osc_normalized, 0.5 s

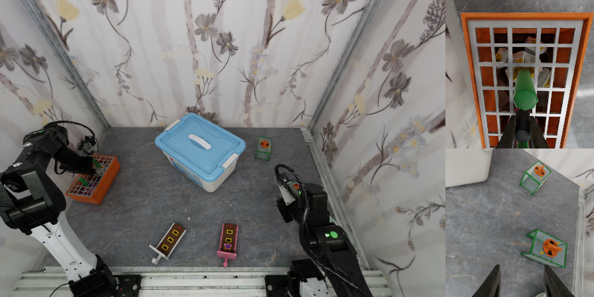R 251 -285 171, 76 6 -64, 34 -88 33, 45. L 390 489 105, 16 -2 -99, -14 -99 0, 16. Camera -57 -60 803, 63 -1 -77, 0 -100 1

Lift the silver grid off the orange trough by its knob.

[0.000, 0.000, 0.000, 0.000, 0.000, 0.000, 0.03, -0.023, -0.008, 0.302, 0.088, -0.163, 0.003, 1.00]
